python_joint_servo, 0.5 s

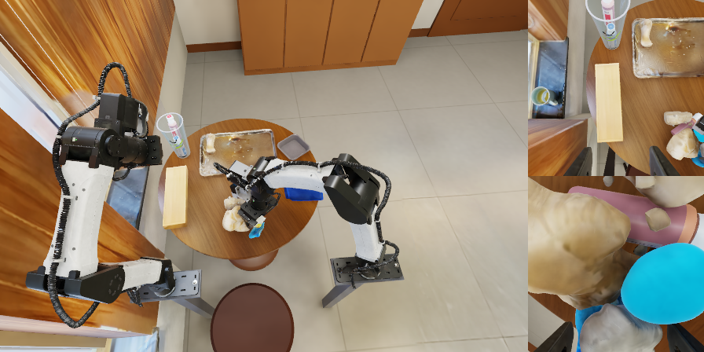R joints 57 113 82 -56 -12 13, 178 21 52, -14 15 -98, 68 -70 -21, 71. L joints -12 72 98 -83 -7 -11, 260 274 331, 55 1 -84, 1 -100 0, 43. Camera -193 2 900, 53 -2 -85, -7 -100 -3
right.servo_j([0.989, 1.969, 1.425, -0.984, -0.202, 0.221])
right.gripper.move(0.071)
left.servo_j([-0.213, 1.251, 1.703, -1.454, -0.121, -0.188])
left.gripper.move(0.043)

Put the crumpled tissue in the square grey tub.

right.servo_j([0.989, 1.969, 1.423, -0.976, -0.202, 0.227])
right.gripper.move(0.066)
left.gripper.move(0.044)
